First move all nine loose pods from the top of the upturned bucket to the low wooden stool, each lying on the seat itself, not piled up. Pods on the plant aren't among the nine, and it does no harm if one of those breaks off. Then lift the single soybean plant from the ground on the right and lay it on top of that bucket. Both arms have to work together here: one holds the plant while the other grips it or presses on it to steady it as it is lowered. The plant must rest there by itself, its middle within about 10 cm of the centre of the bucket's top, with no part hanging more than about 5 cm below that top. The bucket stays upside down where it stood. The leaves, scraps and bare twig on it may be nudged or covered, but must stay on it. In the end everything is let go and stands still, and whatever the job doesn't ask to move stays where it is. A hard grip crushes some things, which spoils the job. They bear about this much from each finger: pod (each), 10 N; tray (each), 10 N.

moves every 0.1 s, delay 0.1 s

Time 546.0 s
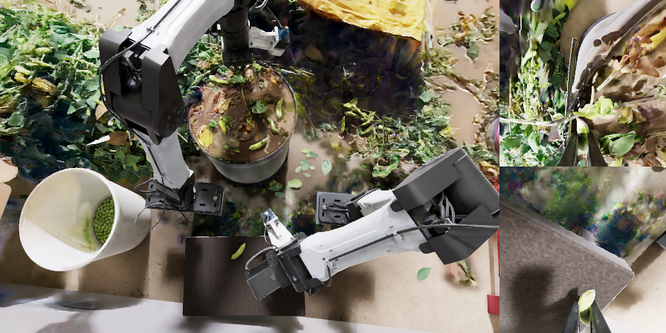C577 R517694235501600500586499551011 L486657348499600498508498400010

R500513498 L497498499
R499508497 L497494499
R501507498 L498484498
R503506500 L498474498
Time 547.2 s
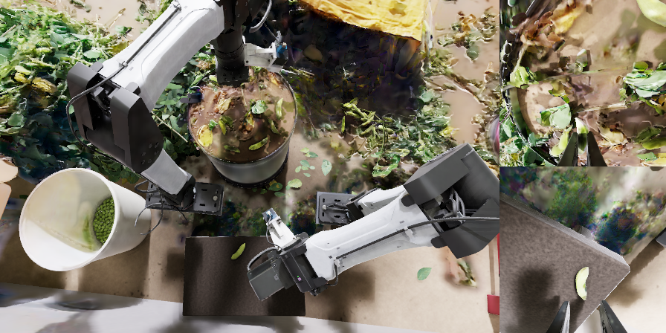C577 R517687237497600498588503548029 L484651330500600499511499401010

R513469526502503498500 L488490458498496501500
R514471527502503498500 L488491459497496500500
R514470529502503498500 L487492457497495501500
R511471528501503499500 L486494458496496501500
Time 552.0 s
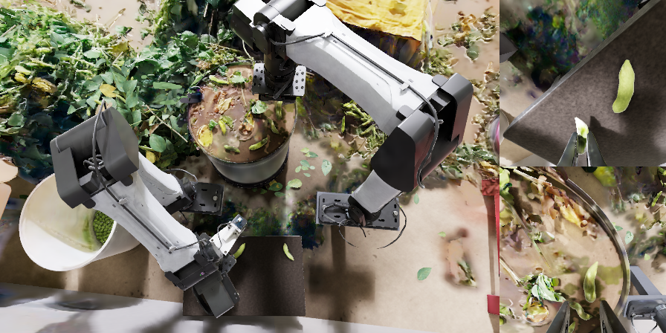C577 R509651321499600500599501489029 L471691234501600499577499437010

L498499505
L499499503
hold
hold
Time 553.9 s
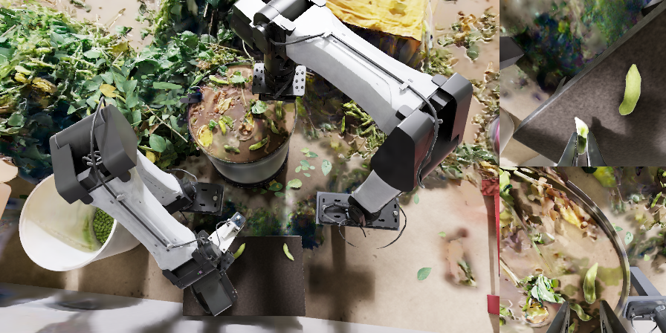C577 R510653321500600499599500489029 L470692235501600501577500436010

R502520500 L500517495
R498512501 L502508494
R497506502 L501504495
R498503501 L500503497
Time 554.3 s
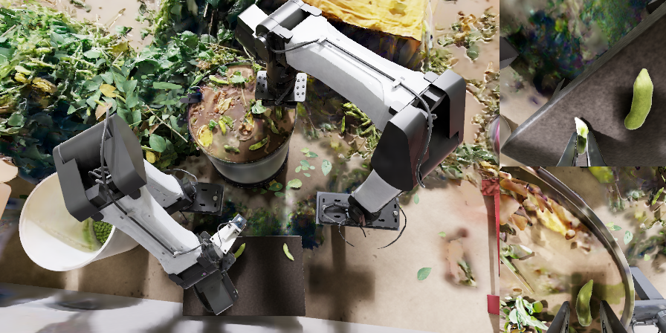C577 R511658321501600498599499488029 L470696234501600500576499435010

R499501500 L499503499
R500501499 L498503500501499501517
R500501498 L498503501501498501517
R500501498 L498502501501499501510
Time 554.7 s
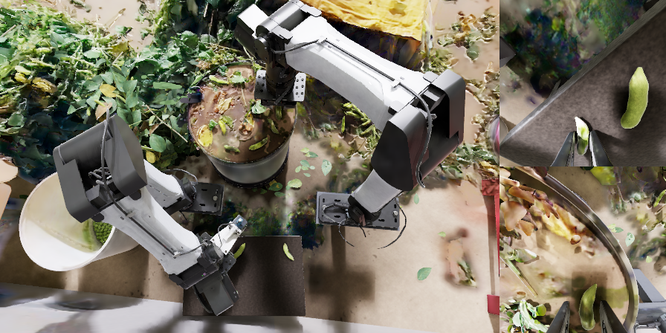C577 R510658321500600499599500488029 L470696234501600501577500436026

R500500498
hold
hold
R500499499500500500480 L499489500
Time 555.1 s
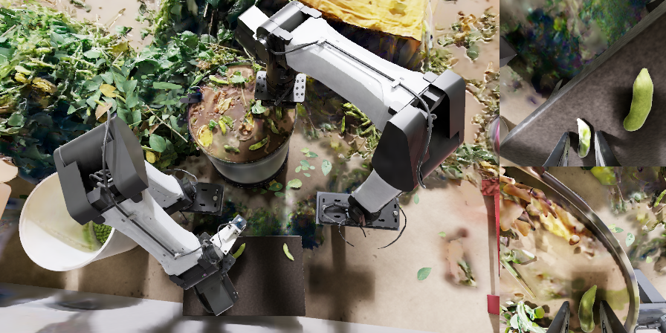C577 R510658321500600499599500488029 L470696234501600501577500436026

R500499499500500500480 L500477500
R500499498500500500489 L502464506500497500500
R500499498 L505455512499494500500
L503463516501493501500
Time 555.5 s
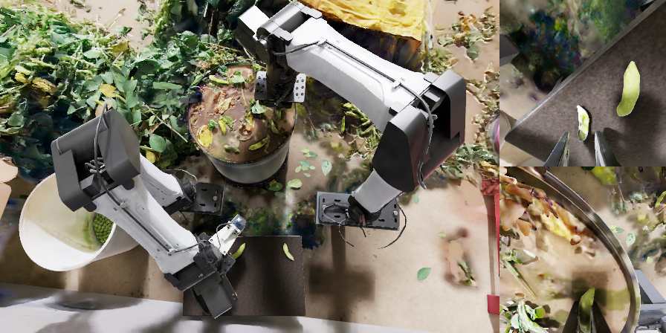C577 R510658321500600499599500488011 L471689233503600498578497437026

R500496499 L501467526503491503500
R500493499 L500467530505491504500
R501491500 L503464531503489503500
R500484500 L503461531502489501500
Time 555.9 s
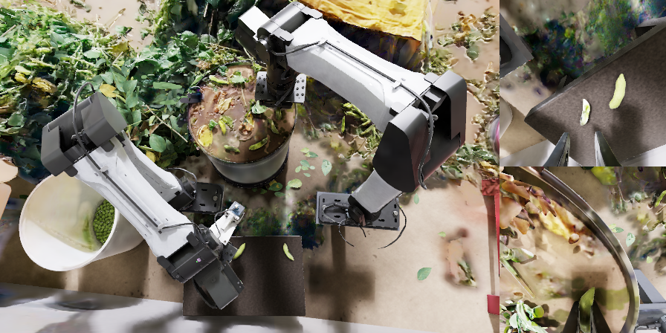C577 R511658321500600498599499488011 L473679240502600499586498448026

R499478501 L501462533503489501500
R498474502 L500463535504489502500
R501478490 L499463537504488501500
R504483478500500500500 L499464539504487500500
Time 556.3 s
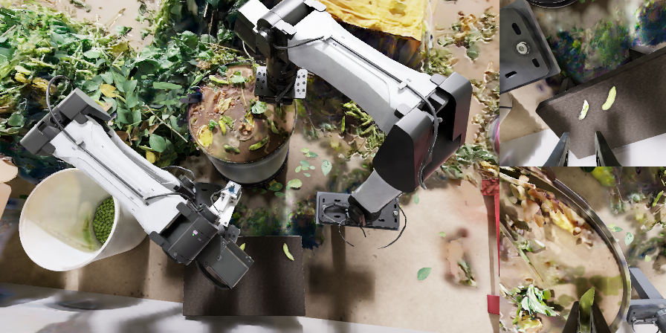C577 R510653321499600500599501488011 L476668249502600499593497463026

R506487472 L497467536504489499500
R506492463500500501500 L495469538504486498500
R507497459500500502500 L493471540504483496500
R507500455501500503500 L491472544503480494500
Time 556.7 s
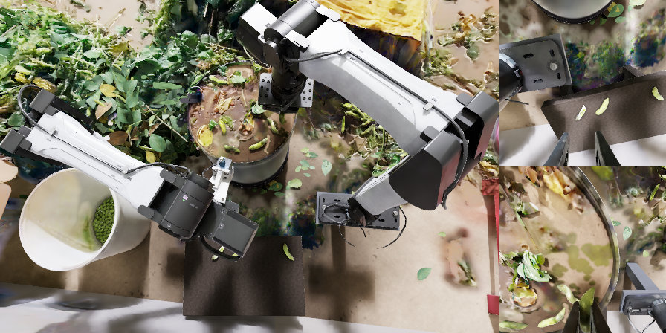C577 R513650311498600500600502490011 L476659260505600501598495482026

R504499457502501505500 L490473545502480493500
R501499459503502506500 L489475545502480493500
R500501461503503507500 L489477543501482493500
R500507461502503506500 L491481541500484496500
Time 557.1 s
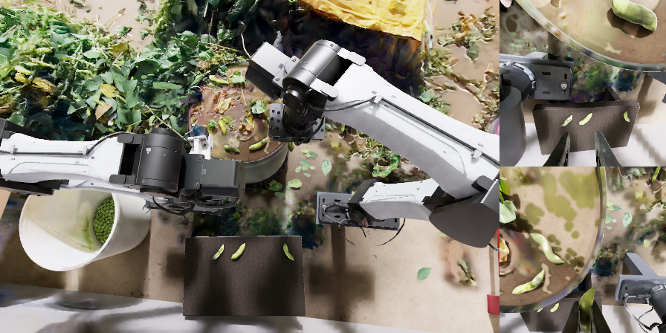C577 R516649295494600502600506493011 L474652275514599504598485515026

R500511462501503506500 L494482539497485497500
R496517464500500505500 L499484538496487499500
R492521466500498505500 L503486538495488500500
R488523468502495503500 L507487538496488500500
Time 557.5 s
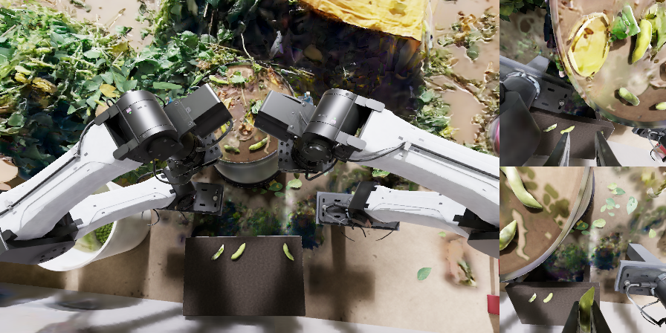C577 R518654281491600502600510497011 L471649289511599503590489543026

R486523468503493502500 L509487540497486500500
R485523470505493501500 L510486543499483500500
R485523472507493500500 L510486545500481501500
R485523472507493500500 L509487547501479501500
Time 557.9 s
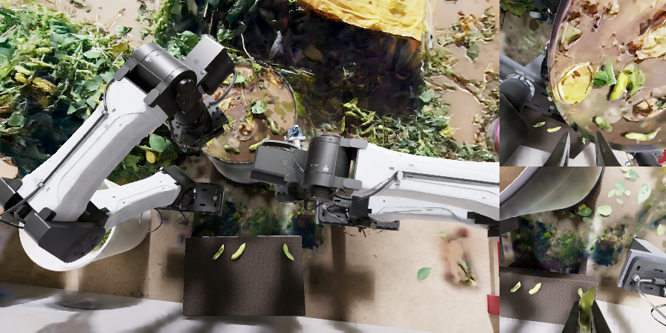C577 R516662268491600502599509512011 L473647302505600497580498559026

R485524472507493499500 L507487547502477502500
R485526473506493498500 L505487548503476502500
R485528473504492497500 L503489549504476503500
R484529473502491498500 L501491549504477503500
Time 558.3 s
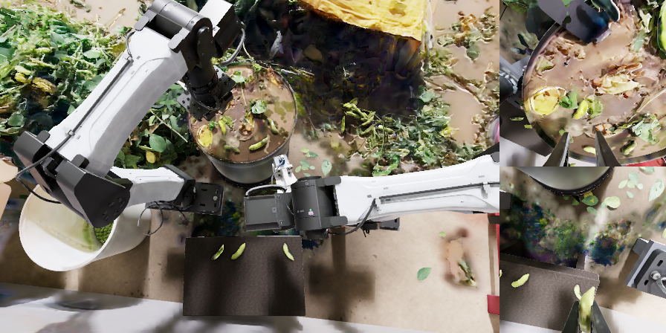C577 R514670257495600505597504526011 L476645316503600496565501576026

R484529471501489498500 L500493549504478503500
R484529469499489499500 L499496547504483503500
R484530467498490499500 L497498544504487503500
R485529468498492499500 L496500539504490502500
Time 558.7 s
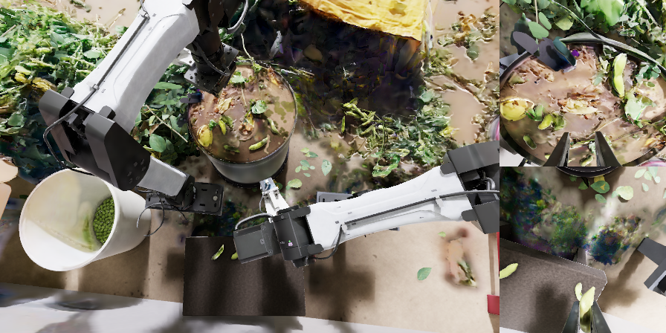C577 R511679248498600504592500539011 L477646330501600496549503587026

R487521475498495500500 L496498529504493501500
R489518478498497500500 L495500522504496501500
R490515481498498501500 L494501516504498501500
R491516481498497500500 L494503514504498501500
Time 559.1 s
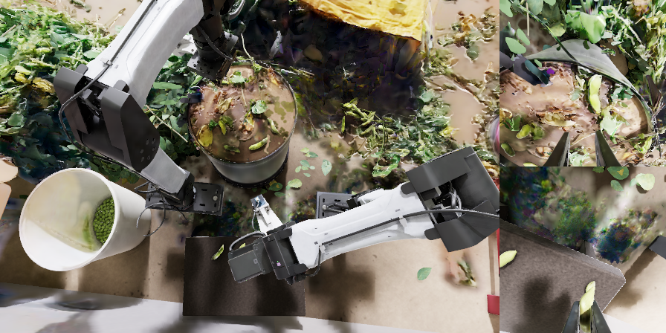C577 R509685241499600502589500545011 L476647336500600497545503589026

R492514483498497500500 L494503513503499501500
R493512486 L494504511
R494510487499499500500 L493505509
R495509489499499499500 L493505508
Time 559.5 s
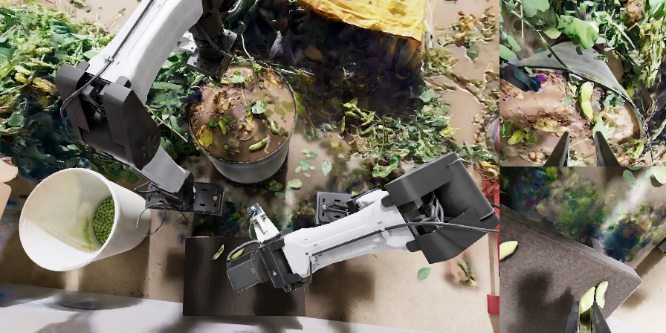C577 R508688237499600500588500548011 L476648339501600498543501590026

R495509489 L493505507
R494508489500499499500 L493505507
R494507489500498500500 L494505507
R493505491 L494503506
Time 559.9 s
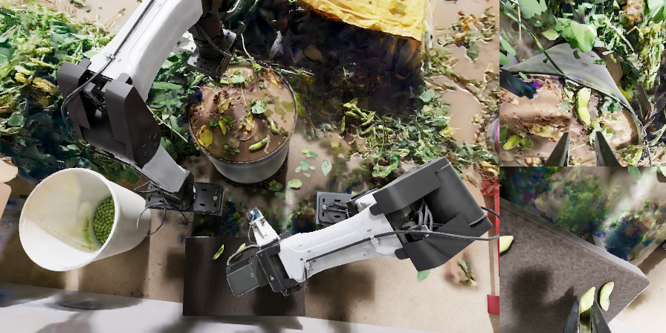C577 R508691235501600500587499550011 L476650340501600499543501590026

R493502493 L494502505
R493501494 L494501504
R494501495 L494501504
R494501495 L494501503
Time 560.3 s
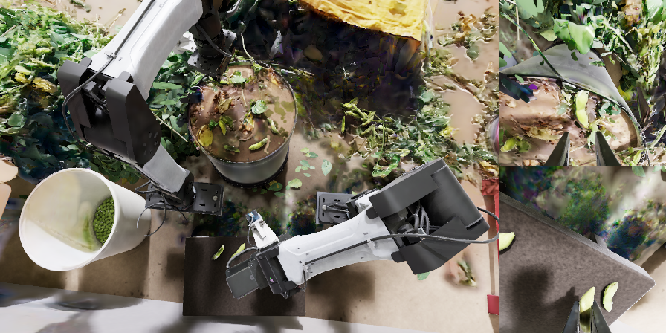C577 R508691235501600500586500550011 L475650340501600499543501590026

R495502495 L495501503
R496501496 L497500502
R498501498
hold
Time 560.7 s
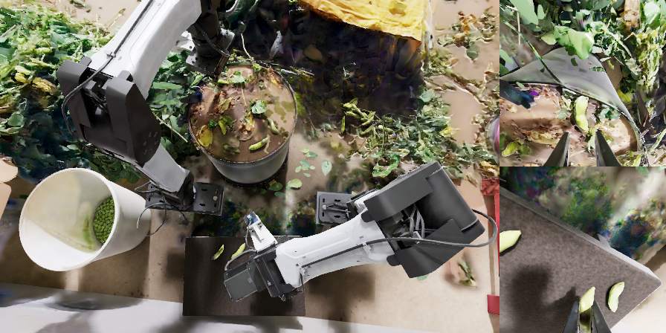C577 R507691234500600500586500551011 L474650341499600499544501590026

hold
hold
hold
R499508498 L500508499501498500500
R499517496 L501516498501497499500
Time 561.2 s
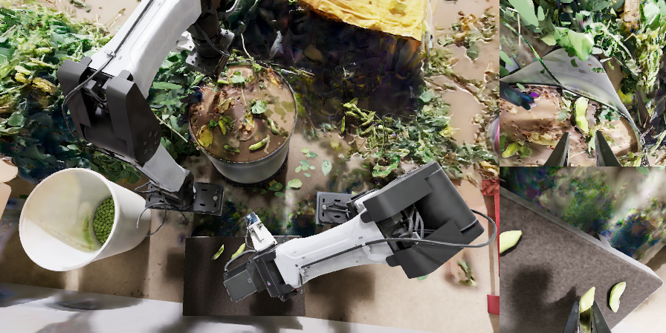C577 R506692233500600500587500550011 L474651341499600499544501590026

R499519497 L500520498
R500516499 L502516500502498499500
R503510502 L503507503503498498500
R504506503 L503502503503498498500
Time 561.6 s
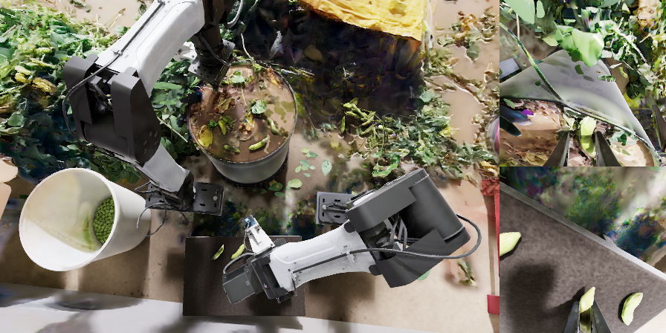C577 R505696232499600499586501550011 L473657339498600497543503590026

R506505503 L502501502503498499500
R507504504 L502501501503498499500
R507504504501500498512 L502500501502498499500
R507504505501500498512 L502500502502498499500
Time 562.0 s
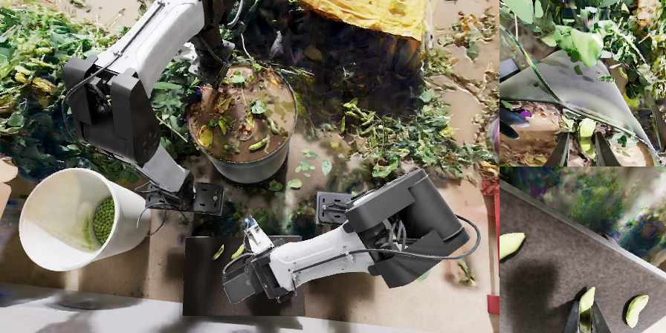C577 R505696232499600499586501550015 L473657339498600498543503590026

R506504504501500498508 L502500502
R504502503 L502500501
R502501502 L502500501
L501500502
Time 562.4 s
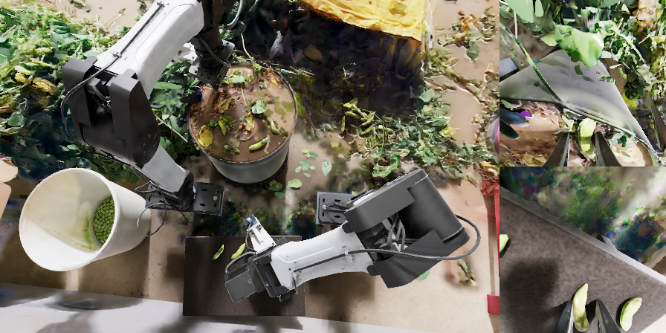C577 R506697232500600500586500550022 L474657339499600499542502591026

R501489501 L501500502501500499485
R500477501 L501500502501500499485
R502467504500500500506 L501500499500500500492
R501459507499501502506 L499500496
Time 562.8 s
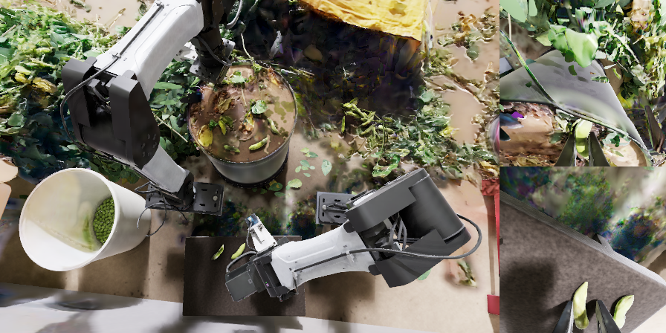C577 R507694233502600501586498550025 L474658341500600501541500591013

R505459512 L499496497
R510463519 L498492497
R514466523 L499482497
R516467525 L500472498
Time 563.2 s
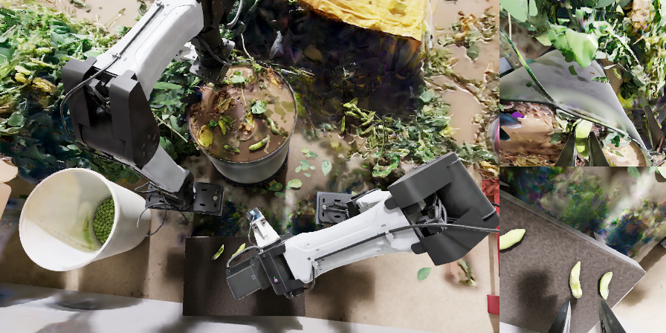C577 R509684237499600499587501548028 L474657341500600501541500591013

R517468527 L500471484499504500500
R519470528500498500500 L499476468498507500500
R521472530 L497485451497512501500
R523474531 L498488444497516501500
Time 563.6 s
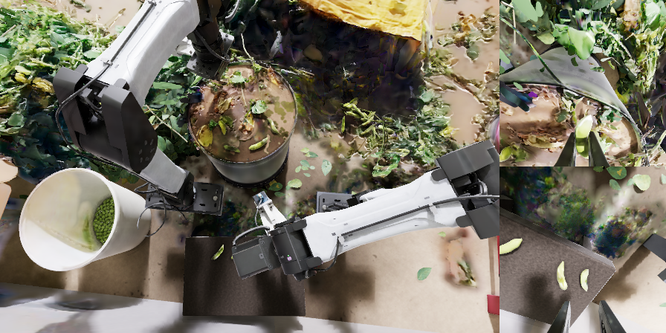C577 R512675245497600499588503547028 L475650336501600503544497590013

R526476532500498499500 L498492445497519501500
R527478532500497499500 L499495448497521500500
R527478532500497499500 L498497449498523500500
R527480532500496498500 L499497449498524500500
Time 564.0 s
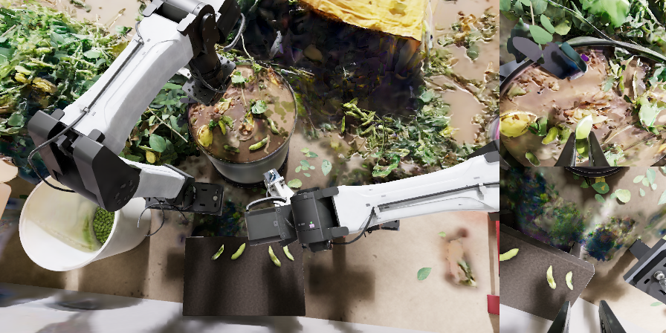C577 R518668256495600499589505545028 L475649321502600504560496580013

R526480532499495498500 L499496449498525499500
R523479531498495500500 L499496449498525499500
R518476530498494502500 L498497449499526500500
R514475529498493503500 L498498448499526500500
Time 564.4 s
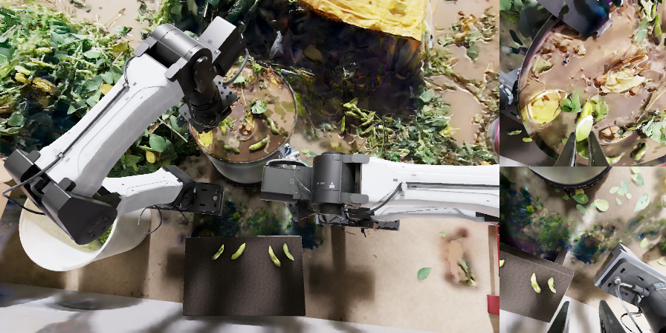C577 R525664268497600498591504541028 L476648306505600506578493562013

R509475528498492503500 L497499448499526500500
R507476527498492503500 L496499450499525501500
R500475526499492503500 L496500451499524502500
R495475525499492502500 L495502453500522503500
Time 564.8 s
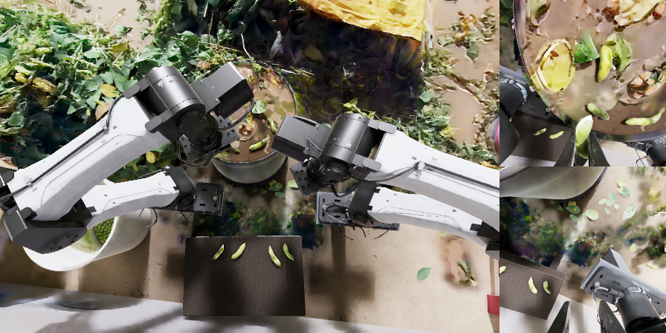C577 R528657279495600497591505541028 L478648290509599506593489535013

R488475523500493501500 L495507455501521504500
R484476523500495501500 L495512458501519505500
R481477522501496500500 L498517463501518506500
R480477523 L502520467501518505500
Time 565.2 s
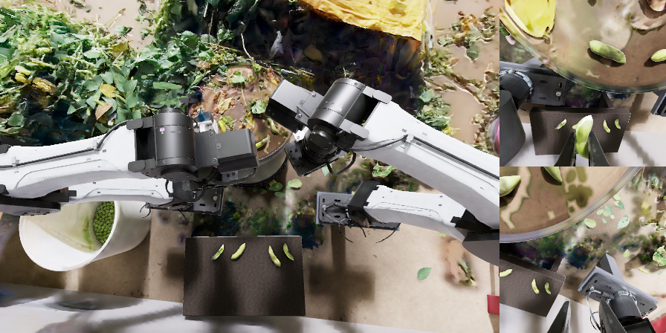C577 R523652287497600496590505544028 L478652274508600504599492506013

R481480521502498500500 L506523469501516504500
R484483519 L510525469501515502500
R486485516502500499500 L513525469501513501500
R487486516 L514524468500513500500
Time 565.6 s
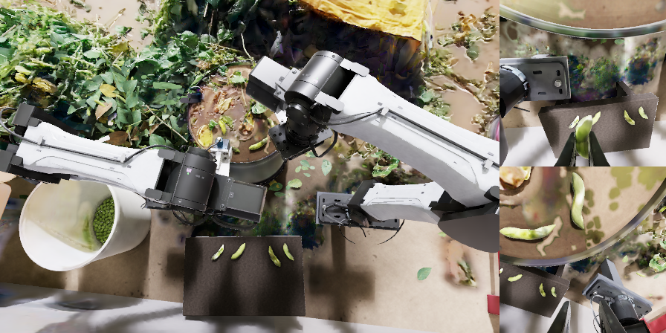C577 R516648293498600497589504545028 L480660263503600503599497485013

R486487517 L515524467500513499500
R487488517502501499500 L515524467499514499500
R487490517 L516525466499514499500
R488491518 L516525466498514499500
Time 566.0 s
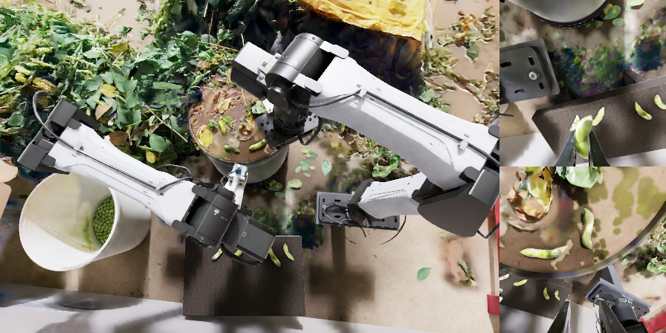C577 R511646298499600497589502545028 L483670253501600504595500469013

R489492517 L515526465498515500500
R491495518 L514527464497515500500
R492498517502500500500 L514527463497516500500
R493500517 L513525464496516500500
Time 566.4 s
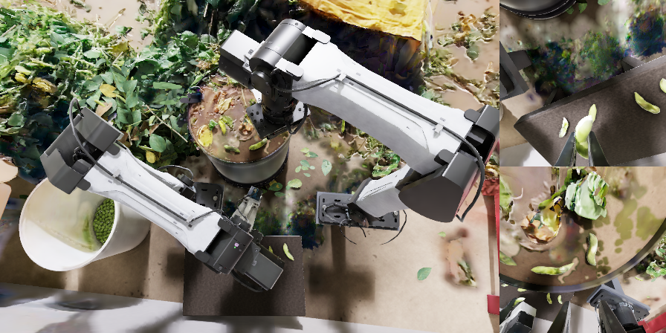C577 R507646302501600497590501544028 L487679243501600505590502456013

R494499514 L509517472496512500500
R495500514503500502500 L508513475496511500500
R496501514503500502500 L506511477497510500500
R496502514503500502500 L505511478497510501500
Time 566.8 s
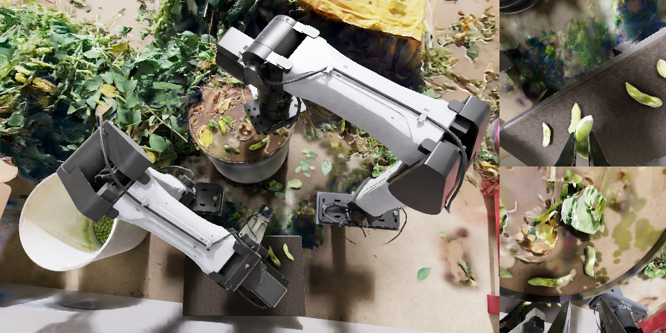C577 R507648305502600497590500543028 L490686237502600503585500447013

R497504513502499502500 L505509480497509501500
R497503511502499502500 L505505482497508501500
R498503509 L505503483497507501500
R499504507 L504502483497507501500
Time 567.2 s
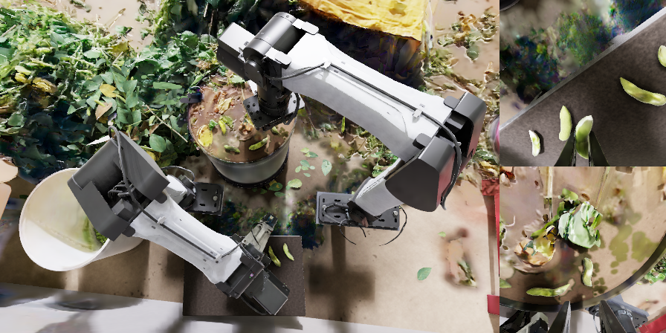C577 R506649307501600498590500543028 L491690233501600503582501442013

R499505507 L504502484497506501500
R499504507 L503502485498506502500
R499504508 L503502486498506502500
R500502506 L502500488498505502500
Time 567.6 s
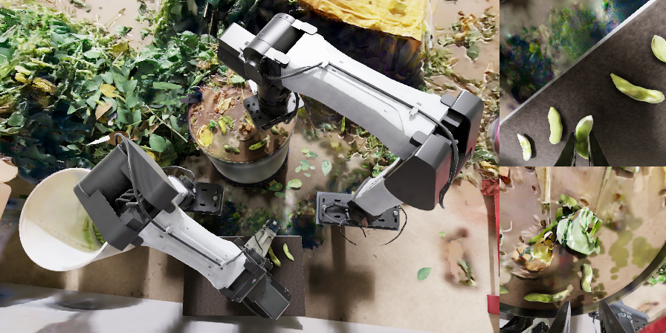C577 R506650308501600498590500543028 L492691231501600502580500440013

R500501505 L500498490498505502500
R499500504 L499497492498504502500
R499500504 L499497492499504502500
R500500504 L499496492499503502500
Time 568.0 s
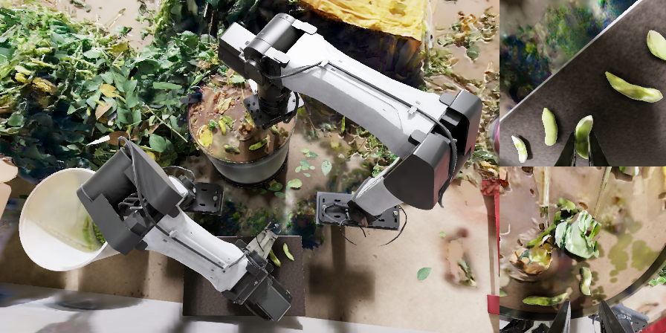C577 R506651309501600498590500544028 L492692230502600502579500439013

R500500503 L499497493499503502500
R500500502 L498497495499502502500
L497499500
L496500501
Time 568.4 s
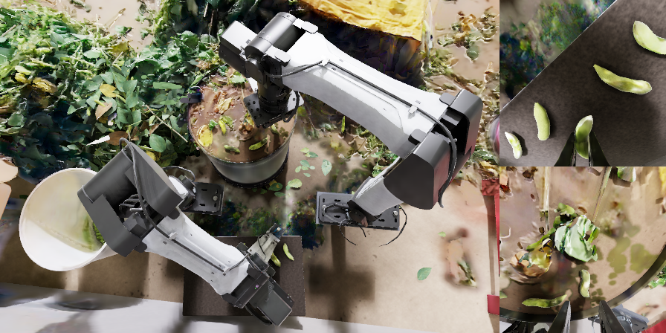C577 R506651309500600499590501544028 L493691228501600500578499437013

L498500501
hold
hold
hold
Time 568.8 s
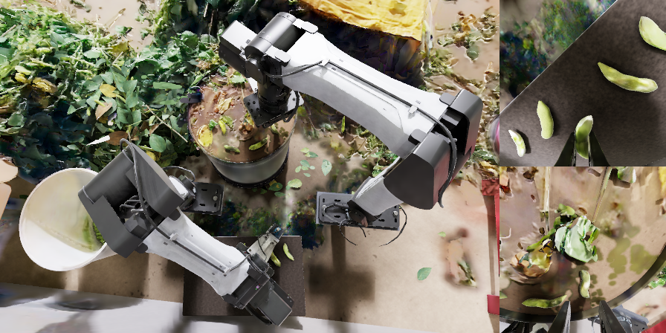C577 R506651310500600499590501544028 L492691228500600500578500437013

R500508500 L500508499
R501517500 L500517497
R500521500 L500519496
R498517502 L500517498
